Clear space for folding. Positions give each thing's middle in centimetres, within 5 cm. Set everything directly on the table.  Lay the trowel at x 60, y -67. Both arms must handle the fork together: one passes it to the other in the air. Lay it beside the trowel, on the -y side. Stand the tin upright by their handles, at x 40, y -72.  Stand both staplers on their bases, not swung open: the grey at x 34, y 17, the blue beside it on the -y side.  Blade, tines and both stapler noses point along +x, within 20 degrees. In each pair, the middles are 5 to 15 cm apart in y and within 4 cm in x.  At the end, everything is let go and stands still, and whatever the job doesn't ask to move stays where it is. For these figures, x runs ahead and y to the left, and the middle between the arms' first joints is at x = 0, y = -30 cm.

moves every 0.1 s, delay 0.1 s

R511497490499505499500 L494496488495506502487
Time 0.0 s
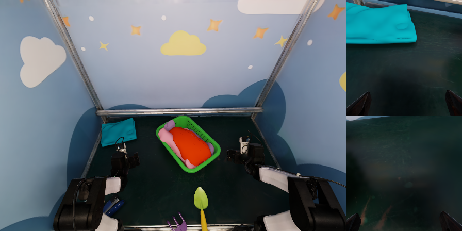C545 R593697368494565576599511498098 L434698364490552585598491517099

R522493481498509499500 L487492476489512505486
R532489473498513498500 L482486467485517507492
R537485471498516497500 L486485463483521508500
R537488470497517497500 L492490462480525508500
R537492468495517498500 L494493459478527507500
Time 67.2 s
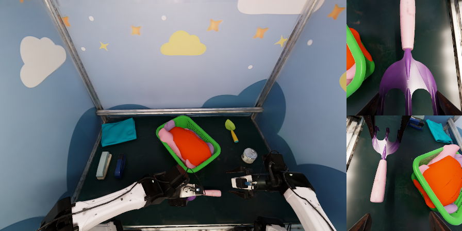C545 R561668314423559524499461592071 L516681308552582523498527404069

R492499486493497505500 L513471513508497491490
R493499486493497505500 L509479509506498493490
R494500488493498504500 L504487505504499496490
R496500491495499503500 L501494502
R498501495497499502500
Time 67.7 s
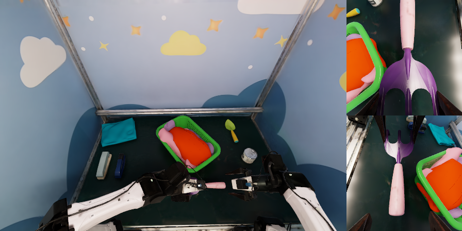C545 R559668312421557520498464593071 L519674312558576530503534406069

R499501498
R500502499
R501502500
R501502500
R501502500
hold
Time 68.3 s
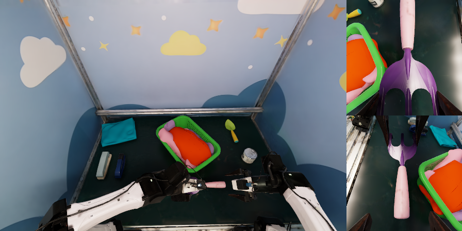C545 R559667311419556519498466594071 L519674312558576530503535406069

hold
hold
hold
hold
hold
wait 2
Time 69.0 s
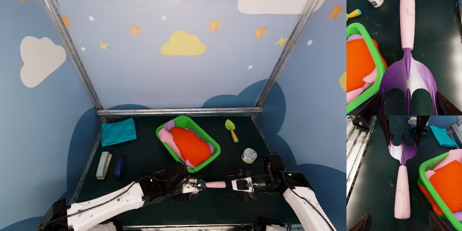C545 R559668310419556518498466594071 L519674312558576530503535406069

hold
R492508504
R486514507500502500500
R483517510
R486513515502505499500
R490509519503506498500
R493507519504506498500
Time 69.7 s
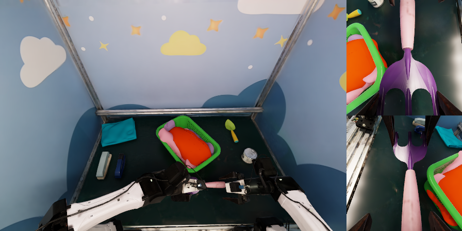C545 R552675310418556514496470595071 L519674312558576530503535406069

R495505518504506498500
R497503516504506498500
R497503514504505498500
R496503513504505498500
R496504513504504498500
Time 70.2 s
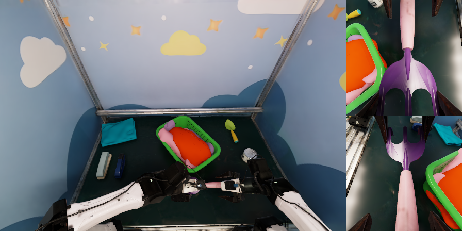C545 R550677312419556516498471596071 L520674312558576530503535406069

R496503513504504498500
R498501513504504498500
R500500511504504498500
R501499510504504498500
R501499509504503498500
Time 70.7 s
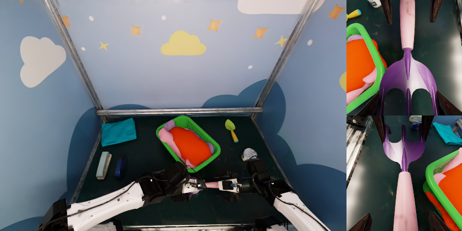C545 R549678313419556517499470595071 L520674312558576530503535406069

R501499509503503498500
R501499509503502498500
R501499508503502499460
R500498505503501499460
R500498503502501500460
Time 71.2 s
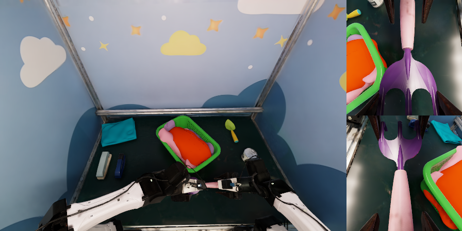C545 R549678314420557520501468595042 L519674312558576530503535406069

R500499502501500500468
R500499501500500500475
R500499501500500500476
R500498501501500500476
R500498501
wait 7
L500500499499500500528
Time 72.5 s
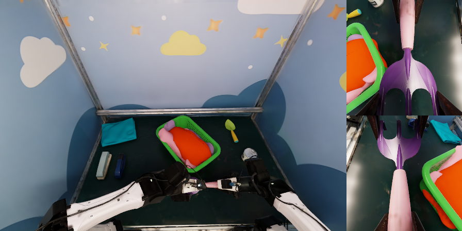C545 R549678314420557520501468595025 L519674312558576530503535406069

L500500499499500500528
L500500499500500500524
R499498500
R499498500
R499498500
R504498500 L488492496
R508499500 L478483490
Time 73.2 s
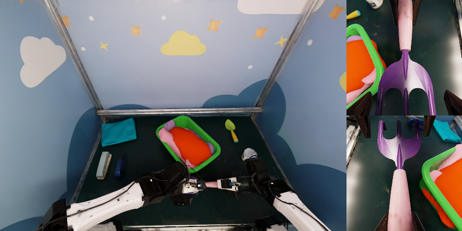C545 R549679315421557521501467595025 L520673312559576529503534406096

R511501499 L469476485
R507502495498498501490 L474483488
R515502497496500503490 L471494485499499504500
R524501502495503505490 L466502482498499506500
R533500508494506506490 L459504477498499506500
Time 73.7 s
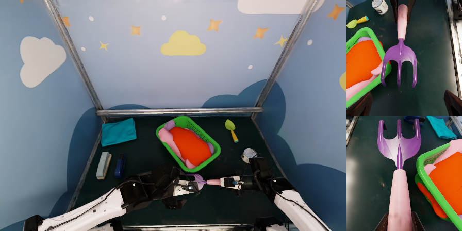C545 R555679319423558526505464593025 L511663307562572531504536407096

R521500501494502506490 L466508482497499506500
R517498501494502507490 L476517488496499507500
R518496505494505509490 L486524495495498509500
R523494512493509510490 L490525497496499508500
R525495516492512510490 L492521498497498507500
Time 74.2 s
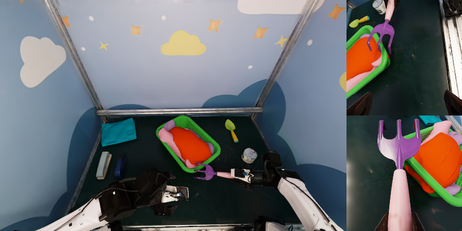C545 R570679328426557535521470593025 L503659301562572531504537407096

R524494517491512511490 L494519499497498506500
R521494515492512511490 L495517499497498505500
R521494517491513511490 L495516500497498505500
R521495519491514512490 L495516500498498505500
R521495520491514512490 L496514500498499504500
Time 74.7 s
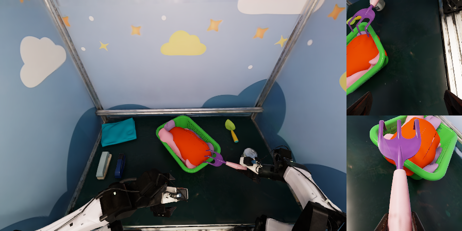C545 R581678337430556543537477590025 L502661301561573530503536407096

R522496524492515511490 L497510501499499503500
R522497526492516510490 L499505501
R522497528492516510490 L500503501
R523500531491517509490
R524502533490518507490
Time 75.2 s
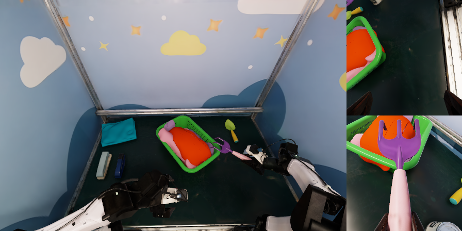C545 R591677349435555552555486582025 L501664300558576530503535406096

R525504533490519506490
R527506534490520504490
R527507535490520504490
R527507535490519503490
R528508536491519503490
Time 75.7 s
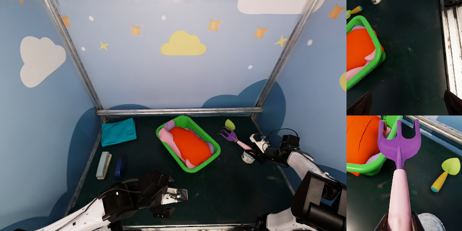C545 R602678364447558561574497567025 L501664300558576530503535406096

R527510536491520503490
R524511534492519502490
R525514534494519502490
R526517534495519501490
R528519536496520501490
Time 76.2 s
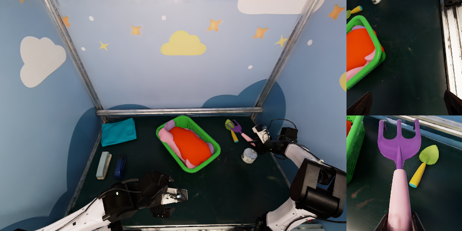C545 R611682377459563566586503551025 L501664300558576530503535406096

R520514526498515500490
R520514526499515499490
R521515528500516499490
R525519535501518498490
R520516527501514498490
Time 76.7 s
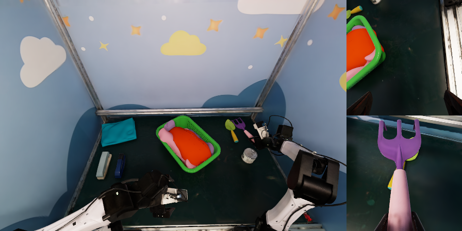C545 R619689387472566570594505534025 L501664300558576530503535406096

R521515527501515498490
R524513530502516498490
R528516536503518497490
R522514529502515498490
R519519523502513498490
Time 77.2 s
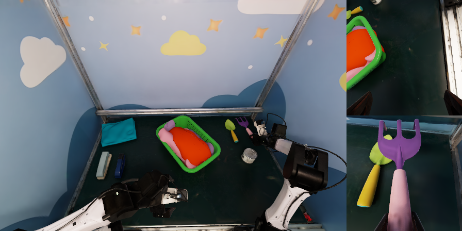C545 R626697397485568572599504517025 L501664301558576530503535406096

R516518520502511498490
R515518519503510497490
R513517517503508498490
R510513515503507498490
R510508514503506498490
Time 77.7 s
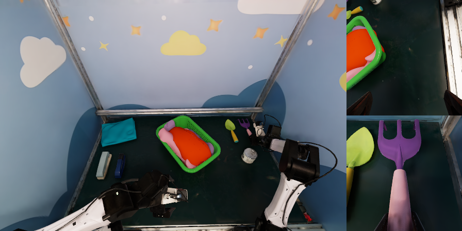C545 R631707402494569572600503505025 L501664301558576530503535406096

R508503512503505497490
R505503510503504497490
R503504507503502498490
R502507506503502498490
R502509505503501499490
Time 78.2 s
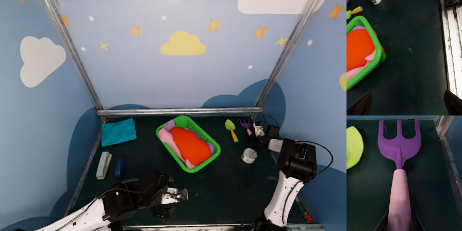C545 R633709405497569573600502502025 L501664301558576530503535406096

R502510504
R501508503
R500505502
R500503502
R500503501
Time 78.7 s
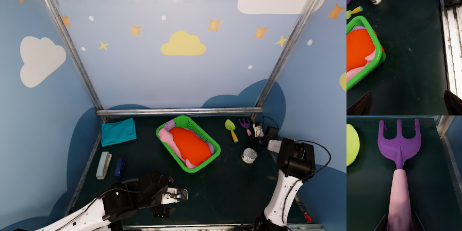C545 R633711406498568574600502501025 L501664301558576530503535406096

R500503501
R500503501
R500504500
R499505499
R499505498
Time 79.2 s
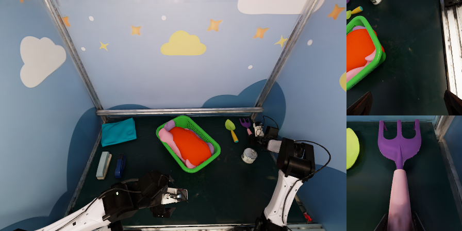C545 R634711406498566575600501501025 L501664301558576530503535406096

R499504498
R499502498
hold
hold
hold
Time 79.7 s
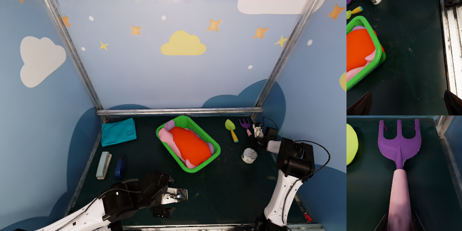C545 R633712406499567574600501501025 L501664301558576530503535406096

hold
hold
R500499500500500500528
R500499500500500500528
R500499500500500500523
hold
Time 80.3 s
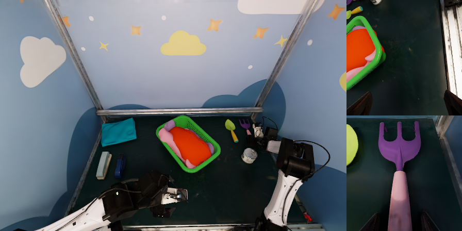C545 R633712406499566575600501501052 L501664301558576530503535406096

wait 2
R500476496
R500452491
R500434485
R501421482
R502443486
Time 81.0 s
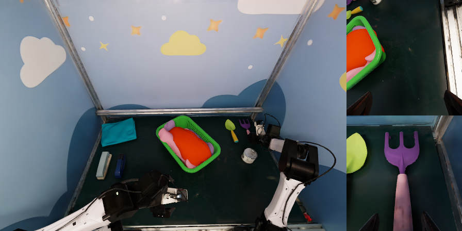C545 R633702404499567574600501501052 L501664301558576530503535406096

R501472489
R502496492496500501500
R502502493496500502500
R503499495
R504497497
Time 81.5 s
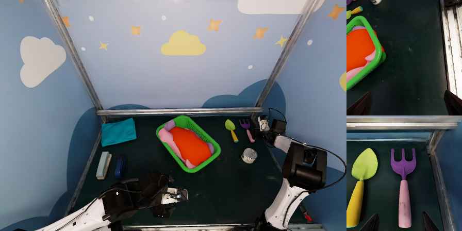C545 R632692402499566575600501501052 L501664301558576530503535406096

R504496498
R503494500
R500493502
R499494502
R499496501
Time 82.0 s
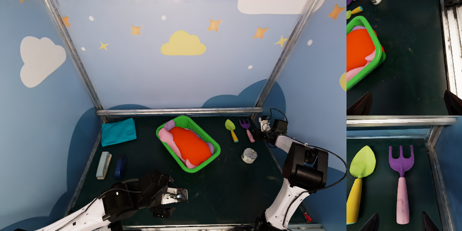C545 R633692401499567574600502500052 L501664301558576530503535406096

R499497501
R499497501
R500497501
R500497501
R500497501
R500497501
R500497501
R500497501
R500498501
R500498500
R500498500
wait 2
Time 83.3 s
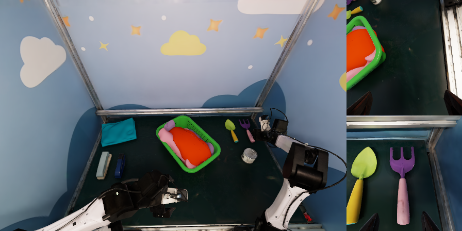C545 R633691401499567574600502501052 L501664301558576530503535406096

hold
hold
hold
hold
hold
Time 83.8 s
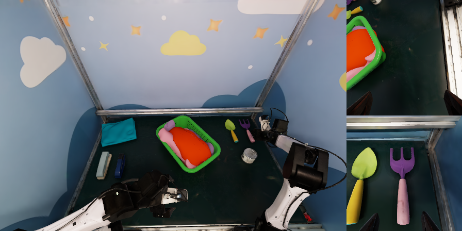C545 R633691401499567574600502501052 L501664301558576530503535406096

hold
hold
hold
hold
hold
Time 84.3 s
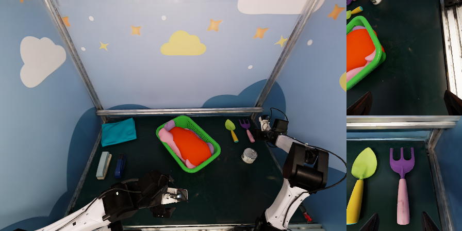C545 R633691401499567574600502501052 L501664301558576530503535406096

hold
hold
hold
hold
hold
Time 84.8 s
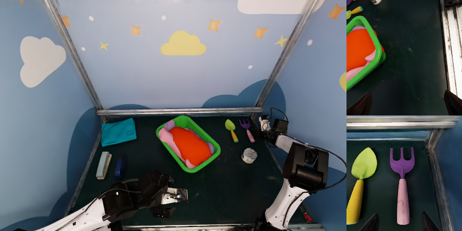C545 R633691401499567574600502501052 L501664301558576530503535406096

done
